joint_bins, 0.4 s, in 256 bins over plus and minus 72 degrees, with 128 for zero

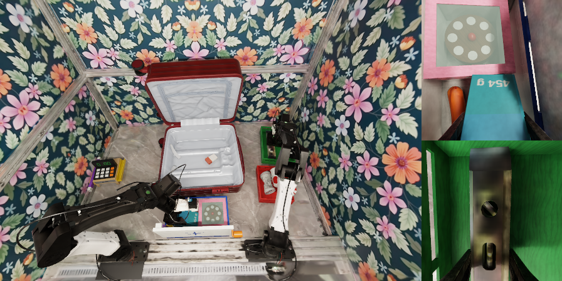R joints -15 142 123 -51 -7 -5, 546 -435 28, 35 3 -94, -14 -99 -8, 43. L joints -51 74 44 -37 26 35, 115 46 93, -13 -53 -84, -99 6 12, 58. Camera -135 -72 897, 64 0 -77, -2 -100 -2

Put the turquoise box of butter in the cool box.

128 128 128 128 128 128 100 128 128 128 128 128 128 143
